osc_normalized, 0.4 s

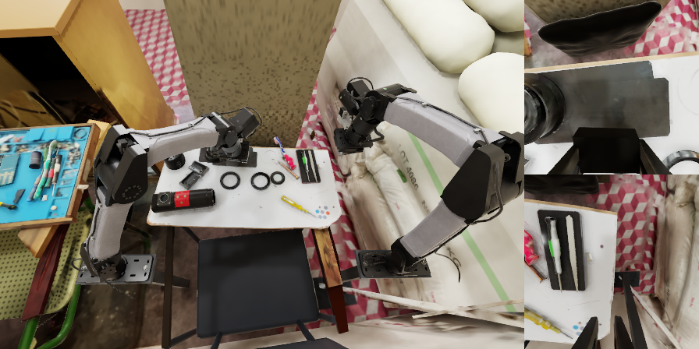R 329 -283 135, 13 2 -99, 6 -100 -1, 16. L 371 70 49, 32 -5 -95, -13 -99 1, 49. Camera -88 -1 727, 49 -2 -87, -2 -100 2

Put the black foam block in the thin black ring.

[0.000, 0.000, 0.000, 0.000, 0.000, 0.000, 0.65, -0.326, 0.125, -0.063, 0.018, 0.022, -0.005, 0.06]
